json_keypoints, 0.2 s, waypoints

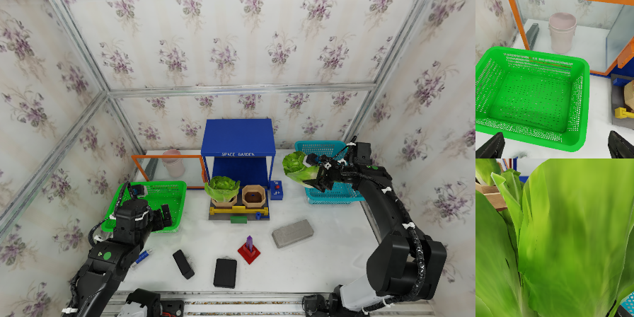R 409 -258 233, 53 59 -60, 84 -42 33, 75. L 256 302 243, 78 17 -60, 21 -98 -1, 96. Camera -60 -4 860, 66 2 -75, 0 -100 -3
{"right": {"points": [344.7, -329.1, 305.4, 368.7, -237.9, 217.3, 449.1, -277.9, 249.1]}, "left": {"points": [162.2, 281.5, 314.7, 268.2, 245.2, 242.6, 244.4, 358.5, 243.5]}}

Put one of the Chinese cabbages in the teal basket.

{"right": {"points": [364.8, -350.3, 303.2, 409.3, -281.1, 210.0, 461.6, -309.7, 236.5]}, "left": {"points": [162.2, 281.4, 314.8, 268.2, 245.0, 242.6, 244.5, 358.3, 243.6]}}
